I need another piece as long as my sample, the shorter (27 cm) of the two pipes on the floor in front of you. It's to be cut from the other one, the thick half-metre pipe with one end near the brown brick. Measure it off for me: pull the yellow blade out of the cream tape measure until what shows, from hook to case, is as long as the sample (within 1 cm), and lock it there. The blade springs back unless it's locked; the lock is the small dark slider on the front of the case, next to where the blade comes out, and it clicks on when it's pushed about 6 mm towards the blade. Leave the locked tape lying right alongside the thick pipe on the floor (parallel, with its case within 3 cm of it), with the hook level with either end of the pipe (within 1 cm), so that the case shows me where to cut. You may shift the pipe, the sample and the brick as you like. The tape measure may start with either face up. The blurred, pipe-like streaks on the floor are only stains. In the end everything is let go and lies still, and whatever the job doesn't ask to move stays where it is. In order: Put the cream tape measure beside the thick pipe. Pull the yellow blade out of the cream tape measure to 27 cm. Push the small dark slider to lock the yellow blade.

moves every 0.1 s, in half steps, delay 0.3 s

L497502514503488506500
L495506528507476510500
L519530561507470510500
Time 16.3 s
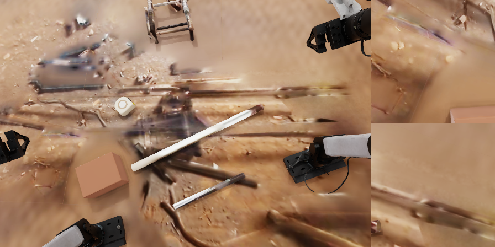C571 R581638356487589545595499531095 L371637283486589543594498534095

L540548582507466507500
L567560594507468501500
L576566597507466499500
L583570596506466497500
L588572590504468496500
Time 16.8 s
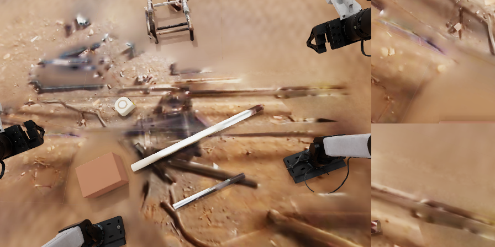C571 R581638356487589545595499531095 L380645294481589541591501540095

L588562590506468497500
L588556590507470496500
L587558588503470497500
L587554588504472499500
L587556586504474499500
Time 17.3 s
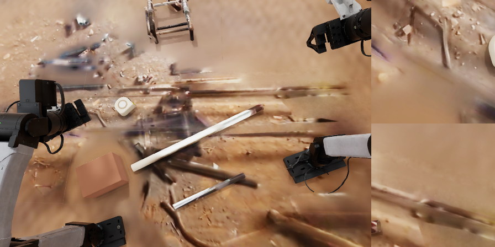C571 R581638356487589545595499531095 L401662311480591536587500549095

L587560583501476499500
L568558579503480497500
L551554576504486499500
L516548549503490500500
L493540533500494503500
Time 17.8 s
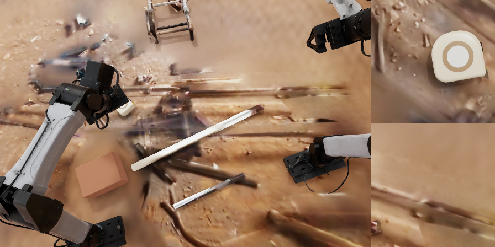C571 R581638356487589545595499531095 L421676329479592533582498558095

L486522511
L486514500496496504500
L487512496494496506500
L487512493494496506500
L487512493494498506500
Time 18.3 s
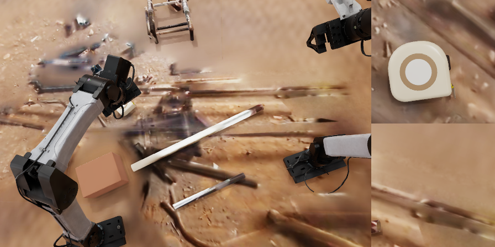C571 R581638356487589545595499531095 L424682336480592533580496559095

L487512493494498506500
L487512493494498506500
L487512493494496506500
L487512493494496506500
L487512493494498506500
L487510493494498506500
L487510493494498506500
L487510493494496506500
L487510493494496506500
L487510493494498506500
L487510493494498506500
L487510493494498506500
L487510493494498506500
L487510493494498506500
L489510492494498503500
L490506493
L494504494
L499502496
L499502496
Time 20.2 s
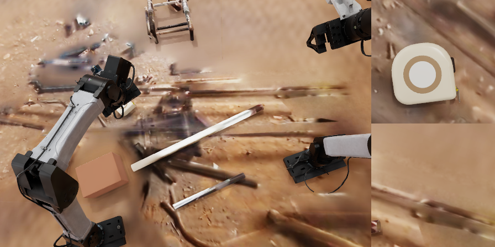C571 R581638356487589544595499531095 L423683336478592532580498560095

L499502496
L500502497
L500502497
L502516513504502499500
L503528528510506496500
L497560540511510497500
L495580545513512496500
L490594538507512496500
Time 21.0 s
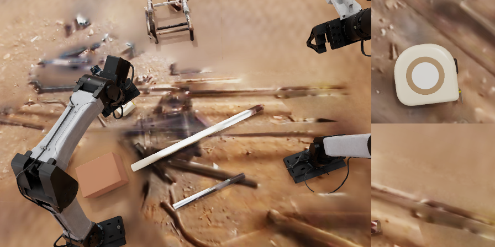C571 R581638356487589544595499531095 L423685336478592532580498560095

L490594530504512496500
L493572527504510496500
L496556524503508497500
L499538527504506496500
L500534525504506496500
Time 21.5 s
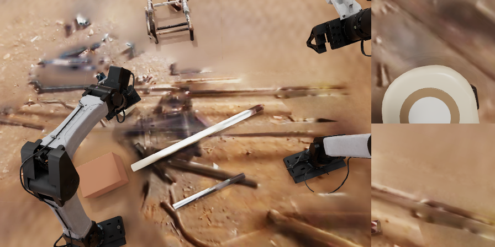C571 R581638356487589544595499531095 L417704339478592531582500557095

L500528517501504496500
L500524511
L503516508
L507508507
L509506506
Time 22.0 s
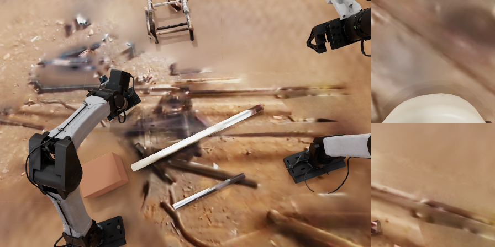C571 R581638356487589544595499531095 L415710341477592531582501557095

L510506504
L510506504
L509506503
L510506501
L510506501
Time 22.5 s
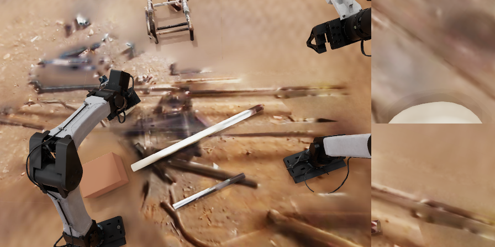C571 R581638356487589544595499531095 L415711342478592532582500557095

L509506503
L509506503
L510506501
L509506503
L509506503
L509506503
L509506503
L509506503
L509506503
L510506501
L509506503
L509506503
L509506503
L510506501
L510506501
L507504501
L507504501
L507504501
L507504501499502499461
L506504503499502499461
L504502501499502499480
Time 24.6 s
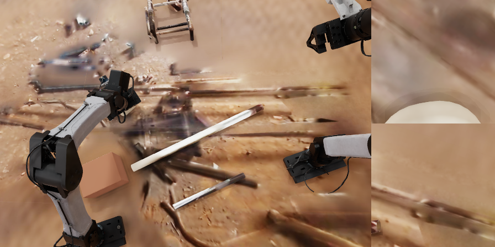C571 R581638356487589544595499531095 L415711342479592532583500556095

L506502500499502499485
L506504500499502499485
L506504500499502499485
L506478497
L506452494
L521432498500514497490
L540410505503524494490
L572412515510544493490
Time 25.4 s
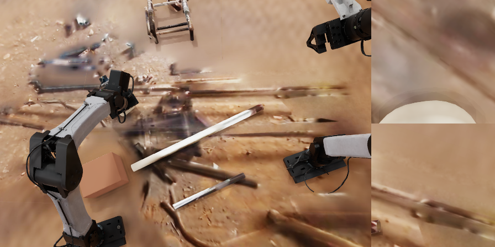C571 R581638356487589544595499531095 L415711342479592532583500556072

L596412525520560491490
L625418522521576490490
L639426516521586490490
L639442510517588491490
L634456503513588493490
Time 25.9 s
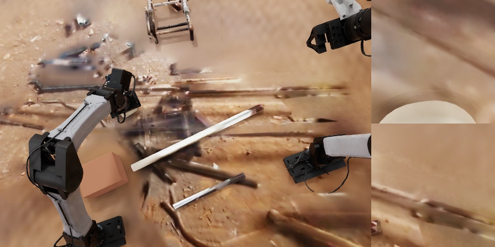C571 R581638356487589544595499531095 L424708340488594531594501535072

L633456505513588493490
L634458506511588491490
L633458505510588490490
L632464498507588490490
L627470485503588491490
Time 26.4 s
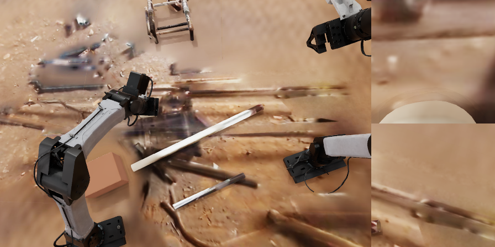C571 R581638356487589544595499531095 L446707337507595530599498484072

L626474478500590492490
L627472479500590492490
L624468479501588490490
L620468492507580487490
L617470501511572486490
